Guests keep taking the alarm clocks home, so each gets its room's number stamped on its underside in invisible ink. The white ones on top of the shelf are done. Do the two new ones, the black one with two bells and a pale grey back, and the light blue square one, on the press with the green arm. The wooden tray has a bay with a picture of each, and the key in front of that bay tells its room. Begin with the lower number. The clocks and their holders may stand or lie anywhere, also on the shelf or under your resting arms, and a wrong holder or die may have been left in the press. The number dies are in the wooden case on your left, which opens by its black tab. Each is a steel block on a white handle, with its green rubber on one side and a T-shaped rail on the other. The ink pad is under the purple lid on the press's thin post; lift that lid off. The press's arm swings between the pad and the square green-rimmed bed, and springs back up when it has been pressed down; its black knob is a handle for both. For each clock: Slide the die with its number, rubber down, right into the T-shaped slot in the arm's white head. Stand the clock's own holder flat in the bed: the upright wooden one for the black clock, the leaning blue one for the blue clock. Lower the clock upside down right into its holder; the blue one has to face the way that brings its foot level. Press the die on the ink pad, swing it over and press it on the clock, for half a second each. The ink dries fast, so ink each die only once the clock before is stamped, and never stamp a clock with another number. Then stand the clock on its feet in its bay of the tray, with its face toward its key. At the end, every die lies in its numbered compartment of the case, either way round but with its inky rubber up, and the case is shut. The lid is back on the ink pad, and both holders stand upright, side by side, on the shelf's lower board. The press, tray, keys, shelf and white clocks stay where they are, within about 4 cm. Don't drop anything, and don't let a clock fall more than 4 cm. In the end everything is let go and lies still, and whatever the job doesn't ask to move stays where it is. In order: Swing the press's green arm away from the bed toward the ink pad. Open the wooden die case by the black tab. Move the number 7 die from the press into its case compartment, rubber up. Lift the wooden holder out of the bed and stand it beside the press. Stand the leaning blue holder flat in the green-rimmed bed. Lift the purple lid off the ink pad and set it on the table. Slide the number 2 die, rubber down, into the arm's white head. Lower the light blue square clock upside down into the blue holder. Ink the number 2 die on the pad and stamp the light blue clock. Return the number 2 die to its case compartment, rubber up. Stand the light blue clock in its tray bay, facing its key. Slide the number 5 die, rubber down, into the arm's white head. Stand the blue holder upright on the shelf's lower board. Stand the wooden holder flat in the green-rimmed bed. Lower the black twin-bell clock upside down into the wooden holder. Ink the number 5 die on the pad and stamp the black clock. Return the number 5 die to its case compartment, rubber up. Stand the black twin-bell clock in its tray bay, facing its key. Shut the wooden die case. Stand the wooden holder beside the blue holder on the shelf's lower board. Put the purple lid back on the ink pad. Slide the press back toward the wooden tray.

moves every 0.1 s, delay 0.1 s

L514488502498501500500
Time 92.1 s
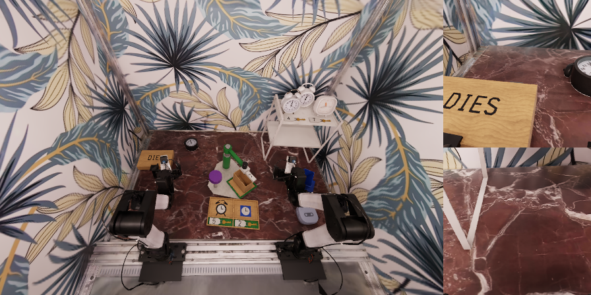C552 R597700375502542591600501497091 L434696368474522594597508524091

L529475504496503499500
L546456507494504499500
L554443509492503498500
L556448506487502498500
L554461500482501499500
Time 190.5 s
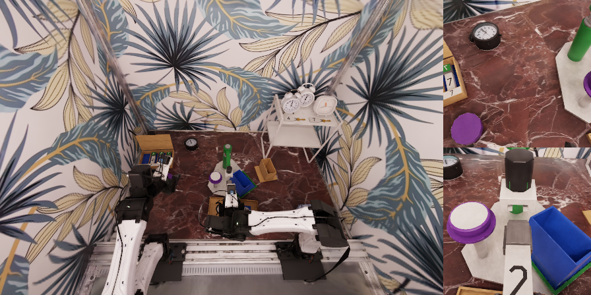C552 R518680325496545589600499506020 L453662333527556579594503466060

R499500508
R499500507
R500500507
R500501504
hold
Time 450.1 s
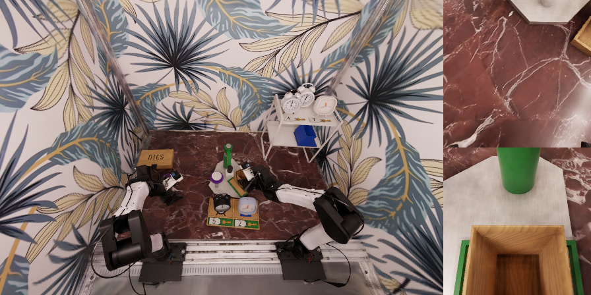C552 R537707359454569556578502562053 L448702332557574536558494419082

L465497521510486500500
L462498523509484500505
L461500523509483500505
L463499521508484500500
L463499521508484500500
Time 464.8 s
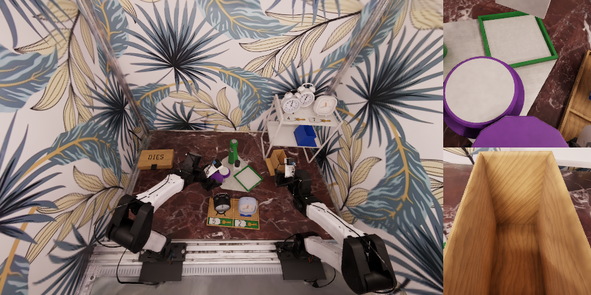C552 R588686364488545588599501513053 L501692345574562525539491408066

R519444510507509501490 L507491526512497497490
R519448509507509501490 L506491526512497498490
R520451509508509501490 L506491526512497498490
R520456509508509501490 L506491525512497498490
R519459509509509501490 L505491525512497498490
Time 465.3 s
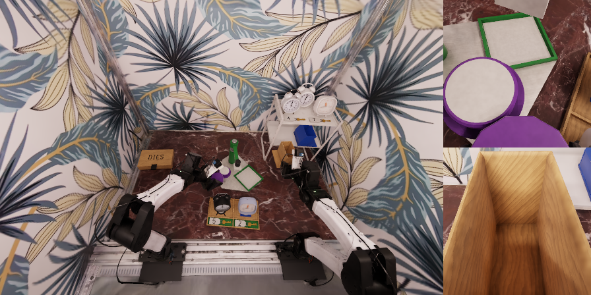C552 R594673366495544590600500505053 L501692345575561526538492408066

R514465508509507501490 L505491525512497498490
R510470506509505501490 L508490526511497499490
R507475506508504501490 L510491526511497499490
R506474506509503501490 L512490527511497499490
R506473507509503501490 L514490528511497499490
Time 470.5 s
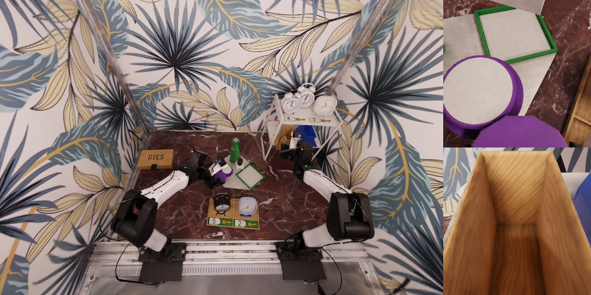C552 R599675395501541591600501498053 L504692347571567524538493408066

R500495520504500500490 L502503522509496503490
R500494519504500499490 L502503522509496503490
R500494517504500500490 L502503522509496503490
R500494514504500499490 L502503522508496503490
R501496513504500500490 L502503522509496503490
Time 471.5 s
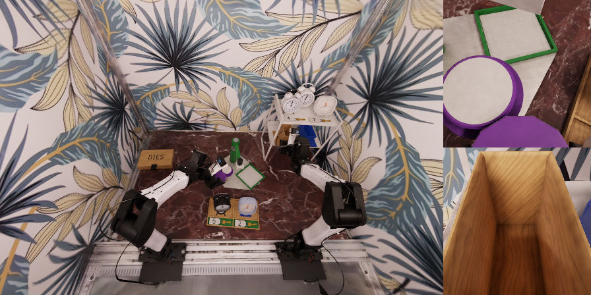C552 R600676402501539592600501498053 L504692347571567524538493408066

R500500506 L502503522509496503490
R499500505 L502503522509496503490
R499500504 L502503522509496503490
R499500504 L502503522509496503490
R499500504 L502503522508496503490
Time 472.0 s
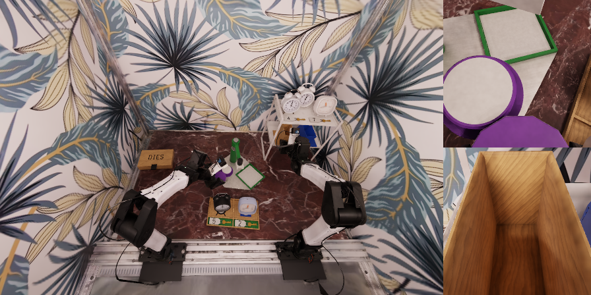C552 R600676403501538592600502499053 L504692347571567524538493408066

R499501503 L502503522509496503490
R499500502 L502503522509497503490
L502503522509496503490
L502503522508496503490
L502503522508496503490
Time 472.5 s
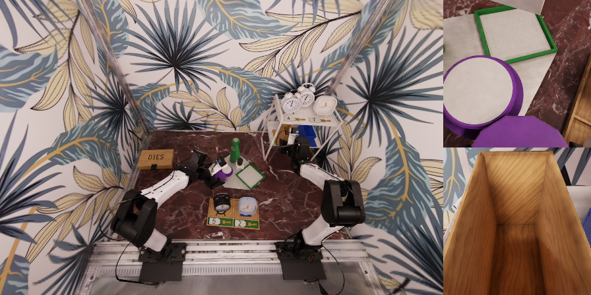C552 R600676404500537593600501499053 L504692347571567524538493408066

L502503522509496503490
L502503522509496503490
R500501500500500500514 L498501515509496503490
L495499509509497503490
R500501500500500500518 L490497503508496503490
R500504498498500500507 L485494497507496504490
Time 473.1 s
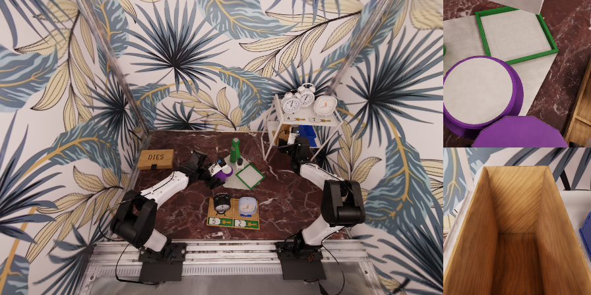C552 R600675404500535594600501499070 L503692346570566527539496408066

R499505487 L479486497506497504490
R497505476 L476475502506498502490
R496504463 L476461511510499499490
R496499457 L476454514511500498490
R495494445498499499500 L481449513511502497490
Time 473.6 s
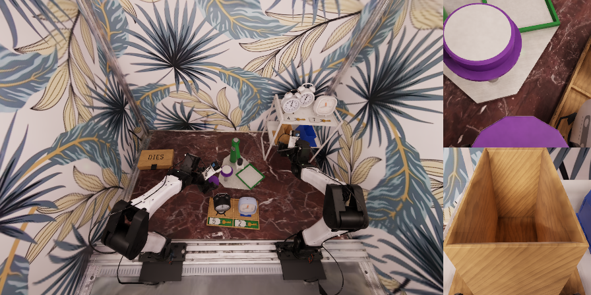C552 R600675394500536593600501499072 L492690342564572526544494410066

R491495434496498499500 L484447513512503497490
R476507442486490497486 L491457511511503497490
R462519456477482496486 L498467510511504497490
R453535471468476494479 L503474510510504497490
R450544475463472493486 L504474512511503497490
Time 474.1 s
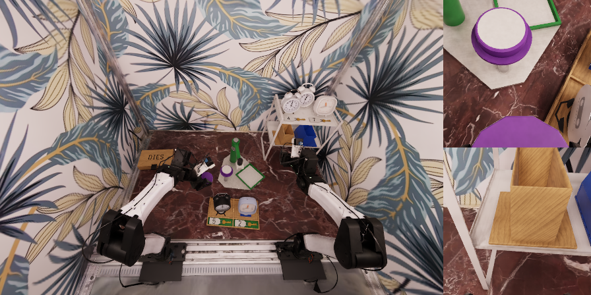C552 R591673380490545589599498512052 L488685341565572525543493410066

R449545479462471492484 L505473515512502496490
R450548480462470491491 L505472517513501496490
R452553486463470489493 L505475516512501496490
R455555490465469487500 L503481512510501497490
R460556494469471486500 L502489508506501498490
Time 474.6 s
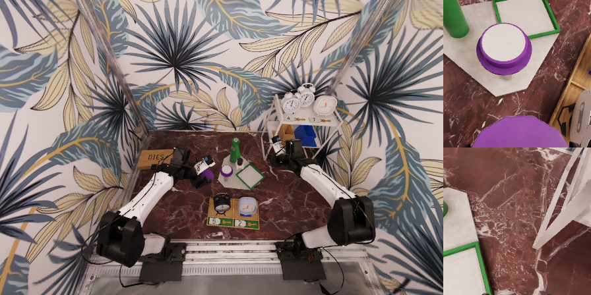C552 R570690383471579554587498549035 L488679344567568530541500409066

R463555496472472486500 L501496504
R472549493479480490500
R480544492485487493500
R490529486490493496500
R495515488493496498500
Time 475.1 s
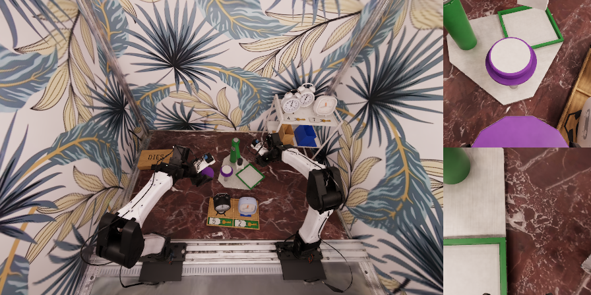C552 R560706386471590533576500566035 L489678345568567532541502409066

R497505490495498499500
R498504490495498499500
R498504490495498499500
R497504490495498499500
R498504490495499500500
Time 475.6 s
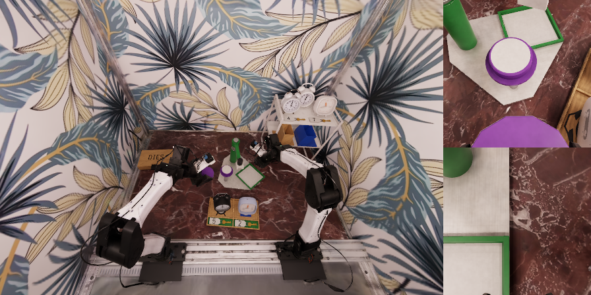C552 R560706385471590532575500566035 L489678345568566532541502409066

R498504492496499500500
R499503494
R499502497
R499501499
hold
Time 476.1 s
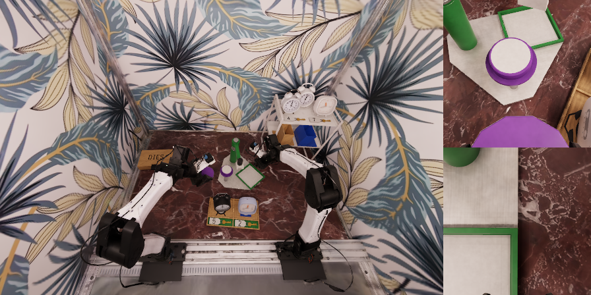C552 R560708383471591528574503567035 L489678345568566532541502409066

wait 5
R497507504
R494515506
R491522508
R491523509
R494516508
R496513507
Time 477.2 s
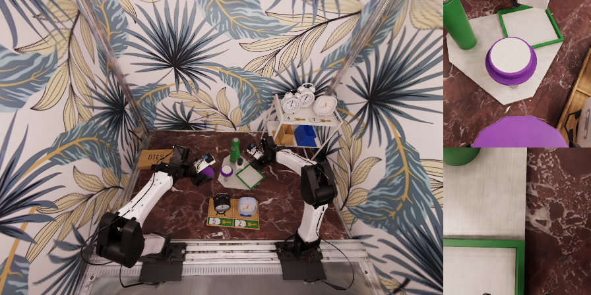C552 R557715384471592527573503568035 L489679345568567531541502409066

R497511506
R498512505
R498512504
R499512503
R499509503
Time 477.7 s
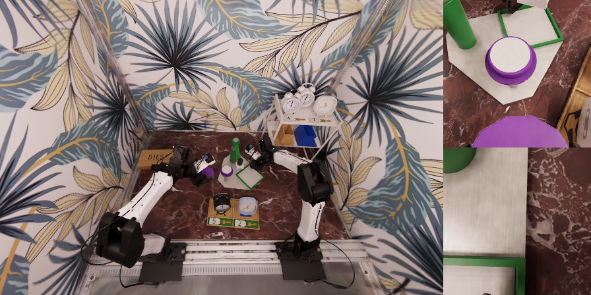C552 R555718386470591528573503568035 L489679345568567531541501409066

R500509503
R499510503
R500509503
R500507502
R501504502
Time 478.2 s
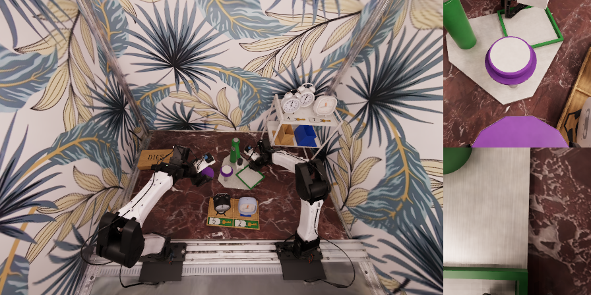C552 R554721387470591527573503568035 L489679345568567531541501409066

R502502502501502499482
R502503501501502499482
R502503501501502499491
R502503500
R503504499
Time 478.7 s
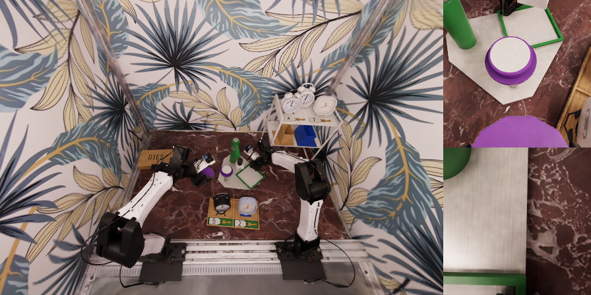C552 R554720388470591530574502568018 L489679345568567531541501409066

R503504497
R503504497499501499483
R502503498499501500483
R502503497498500499494
R502503497498500499494
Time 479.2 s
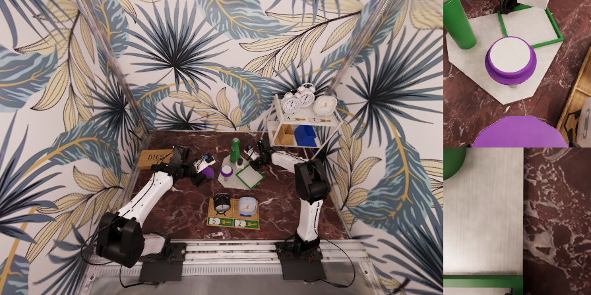C552 R554721388470591530574502567007 L489679345568567531541501409066

R502503497499500499494
R502503497
R502503497
R501503497
R501502497
R501502497
R501502497
R501502497
R501502497
R498502494
R495503490
R492503487
R489503484
R487503481497500500494
R484503478496500500494
R482503476495500500494
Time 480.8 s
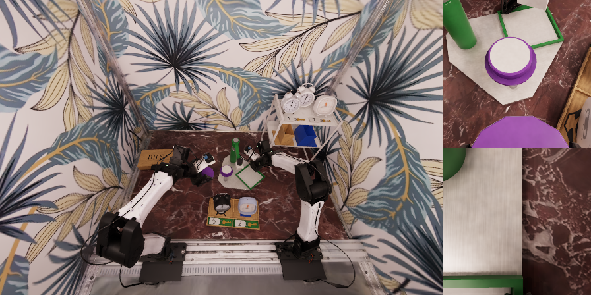C552 R554721388472590534575499566007 L489679345568567531541501409066

R480503474494499500494
R478503473494498501494
R476503471494497501494
R474503470494496502494
R472503469494495502494
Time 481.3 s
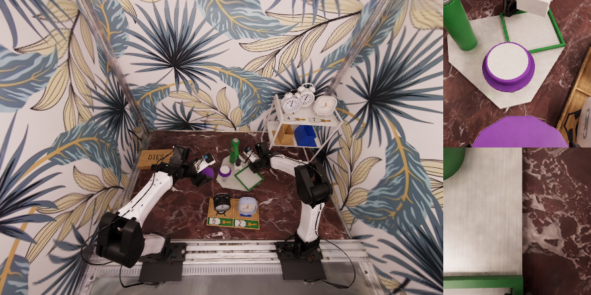C552 R553720385475590536579497562007 L489679345568567531541501409066

R470502468494494503494
R469502467493493503494
R468503467493492503494
R467502467493492504494
R468502467493491504494
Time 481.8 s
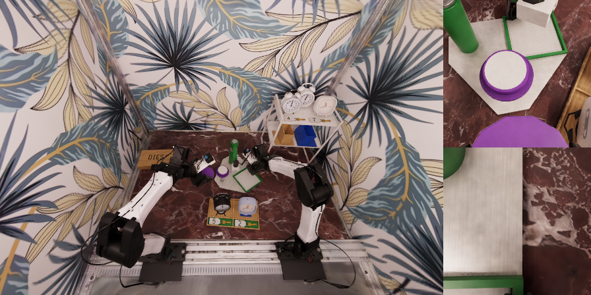C552 R551720382478590538581495558007 L489679345568567531541501409066

R467502467493490504494
R467502467493489504494
R466502467493489505494
R467502468492488505494
R469502470492487505494
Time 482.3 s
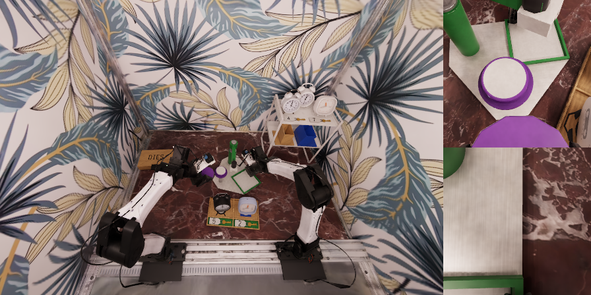C552 R550720380480590539583495556007 L489679345568567531541501409066

R470502471492487505494
R470502472492487505494
R470502472492487505494
R470502472492487505494
R470502472492487505494
R470502472493487505494
R467502470492486505494
R465502468492484505494
R462502466492483505494
R460502465492482505494
R458502464492480505494
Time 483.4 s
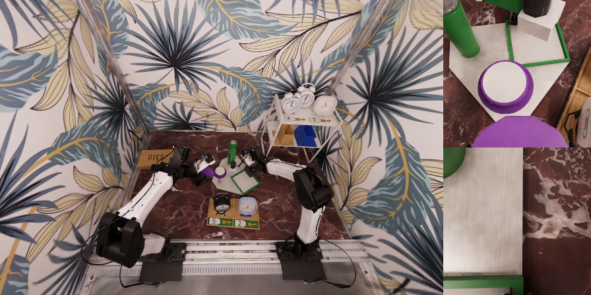C552 R549720380480590539583494556007 L489679345568567531541501409066

R457502463492479505494
R458502462492479505494
R458502462492478505494
R460502464492479505494
R461502464492478505494
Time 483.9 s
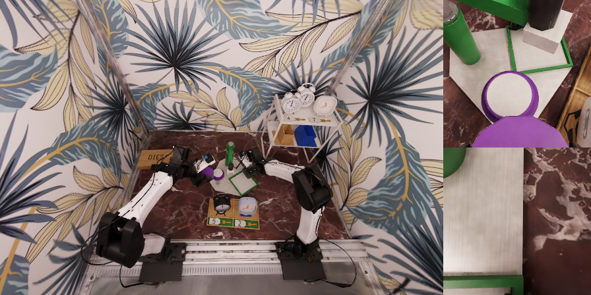C552 R545720377479590538581494558007 L489679345568567531541501409066

R461502463492478505494
R462502464492478505494
R463502465492478505494
R464502466492479505494
R466502466492479505494
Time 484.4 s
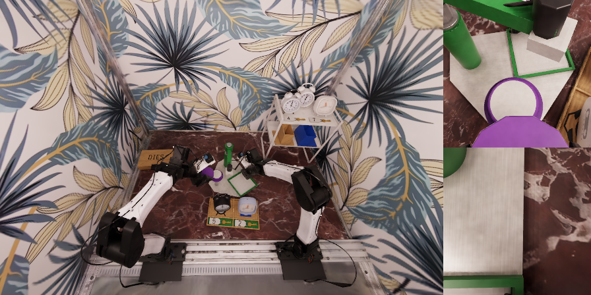C552 R544720376479590538580494560007 L489679345568567531541501409066

R466502467492479505494
R466502467492479505494
R466502467492479505494
R466502467492479505494
R466502467492479505494
R470502471492482505494
R474502475492485505494
R479502479492488505494
R483501483492491506494
R486501487493494506494
R490501491493497506494
R494501495493499506494 L504503502
R498501499493502506494 L508506505
R497501498493501505494 L510509508
R497501498494500504494 L512509510
R496501497495500504494 L513508510
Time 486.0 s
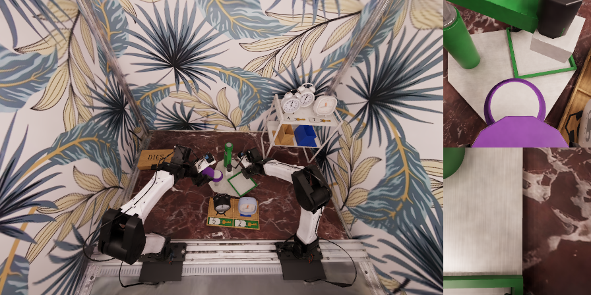C552 R544720376477591536581497559007 L490681346567568530541500409066

R496501498496500504494 L513507510
R496501498496500504514 L512507510
R496501497496500504512 L512508509
R496501498496500503527 L511508508
R498500498498499502517 L511508507
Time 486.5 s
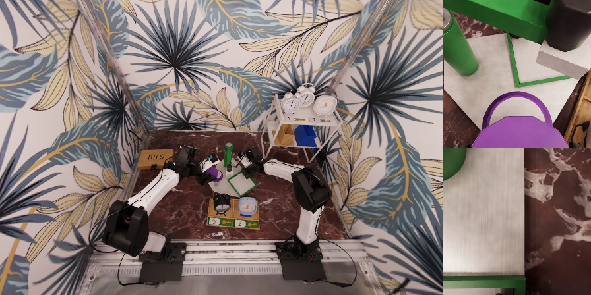C552 R543721376475591533581501558025 L494684349568567530540500408066

R502491495499499500510 L510507507
R506480492 L510508506
R513468490 L507506504
R519455489 L505504503
R515455496505500500500 L503502502
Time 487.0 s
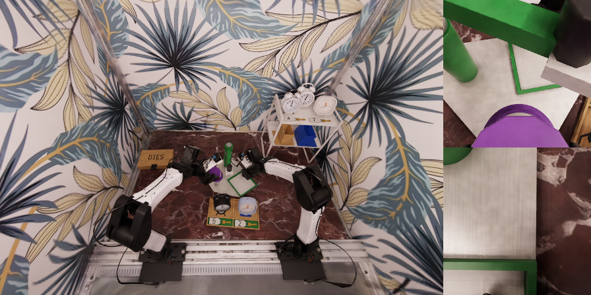C552 R544719371475593526581506559035 L497686350568567530540501409066

R518453501507500500500 L502502501
R518457503506499500500 L502503501
R518459504506499500500 L502503501
R515457506508499500500 L502503500
R511458507509498500500 L501503500
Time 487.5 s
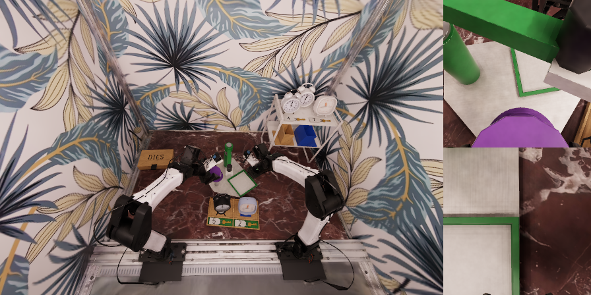C552 R551709369475594525582507557035 L498686351568566532541502409066

R508461508509498500500 L500504499
R508465509509498500500 L499504499
R508468509509499500500 L499503499
R507468509509499500500
R507467510510499501500
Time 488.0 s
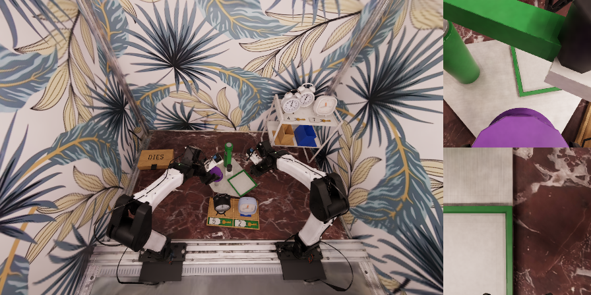C552 R553705367475594523581507558035 L498687351567567532541502409066

R506466511511499501500
R506467510511499501500
R504470511510499501500
R502473511510499501500
R502474512510499500500
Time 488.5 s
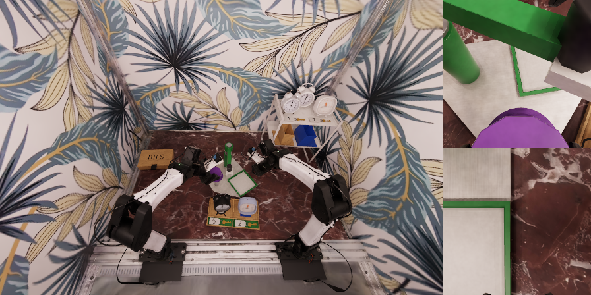C552 R555702367475594524581507558035 L498687351567567532541502409066

R502476512510499500500
R502475512510499500500
R502478511510500500500
R502484509507500500500
R502493507505501499500
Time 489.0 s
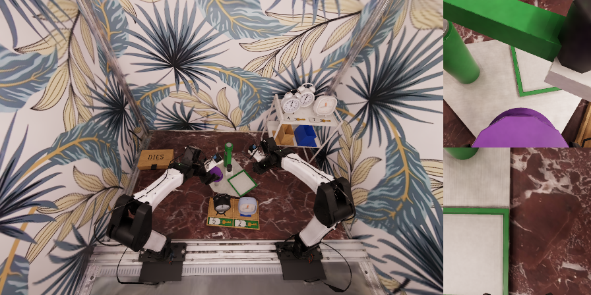C552 R555696369473592530580504559035 L498687351567567532541502409066

R502500505
R501502503
R500503501
R500503499
R500504499
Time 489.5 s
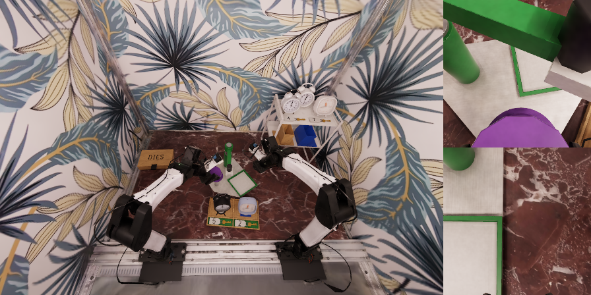C552 R555695371474591533581502559035 L498687351567567532541502409066

R500504498
R500504498
R500504497
R500504498
R500504498
R500504498
R500504498
R500503499
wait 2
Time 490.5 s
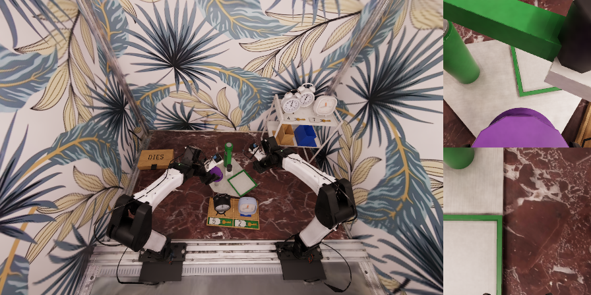C552 R555696370474591532581502559035 L498687351567567532541502409066

hold
L500501500502500496490
L500502500504499492490
L501503499505500490490
L502497501506500488490
L501500501503500492490
L501502500502500494490
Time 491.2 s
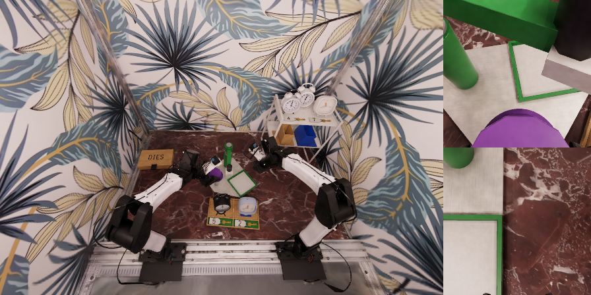C552 R555696370474591532581502559035 L498689351573559534541502409066

hold
hold
hold
L498501499
L501501500
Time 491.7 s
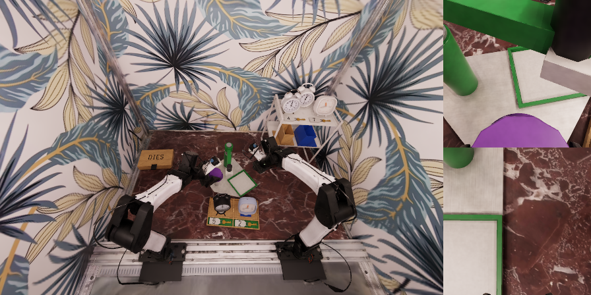C552 R555696370474591532581502559035 L499690351575556535540503409066

L503501500
L505501501
L507501503
L507501505
L509501505
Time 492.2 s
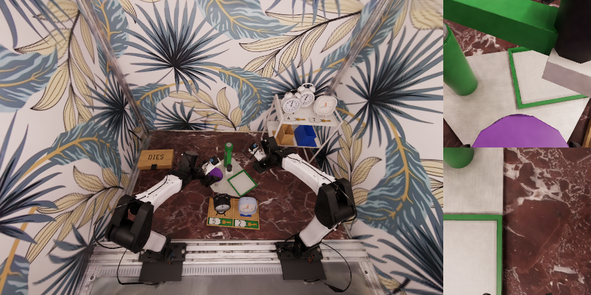C552 R555696370474591532581502559035 L499690351575556535541501409066

L508499504
L506498504
L504499504498500505490
L503499503497500508490
L503500503497500510490
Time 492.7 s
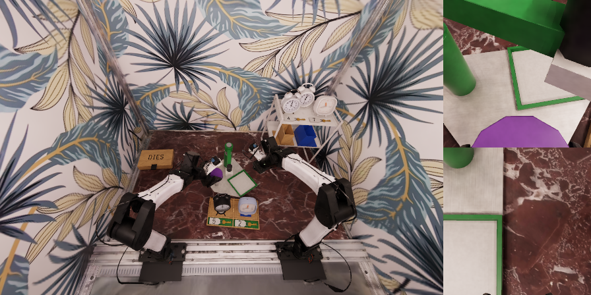C552 R555696370474591532581502559035 L500691351573559534542499409066

L501501502497500511490
L500504502499500509490
L499505502500501506490
L499505502501501504490
L500503502501501503490
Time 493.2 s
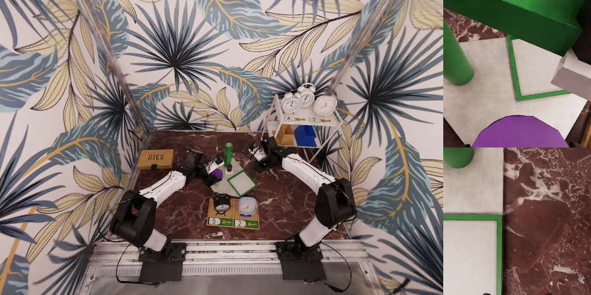C552 R555696370474591532581502559035 L500692351569565532542499409066

L500503502501501503490
L500503502501501503490
L500503502501501503490
L500503502501500503490
L500503502501500503490
L500502502
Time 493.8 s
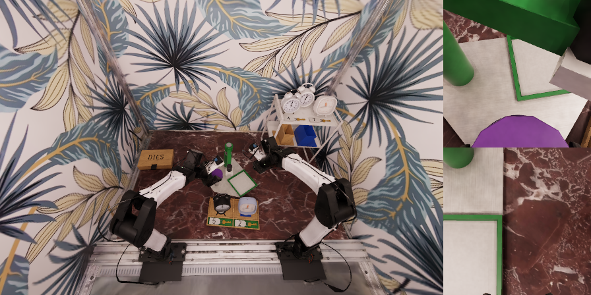C552 R555696370474591532581502559035 L500692351569565532542500409066

L500502502
L500502501
L499502500
hold
hold
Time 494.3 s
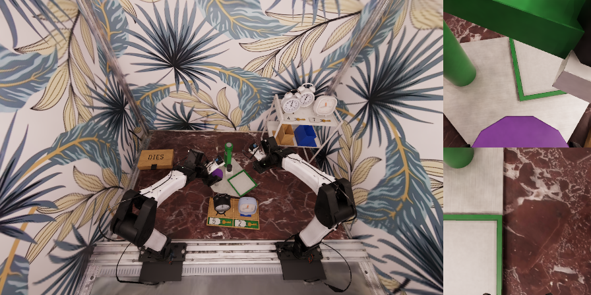C552 R555696370474591532581502559035 L500692352568566533542502409066

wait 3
L500501500499500500514
L500501499
hold
L501496500501501499491
L503492501502501498491
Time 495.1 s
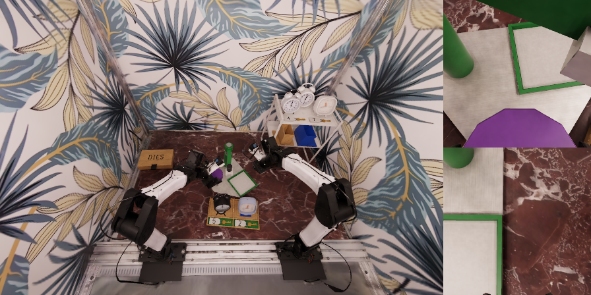C552 R555696370474591532581502559035 L499695351566569531543500410075

L503492502502501497494
L503492502502501497500
L503492502502501498500
L503492502502501498500
L503493502502501498516
L502493502502501498516
